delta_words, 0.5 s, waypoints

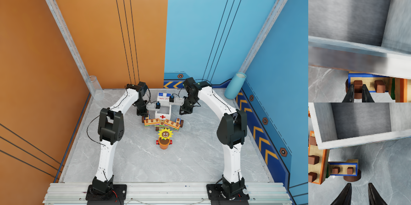R 164 735 549, -31 95 8, 24 0 97, 26. L -58 781 558, 26 97 1, 2 0 -100, 13. Camera 871, -1 76 65, 100 1 0

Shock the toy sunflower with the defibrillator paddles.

R right 0 tipaway 0 open 1 L right 10 down 1 away 1 cw 1 tipright 2 close 13
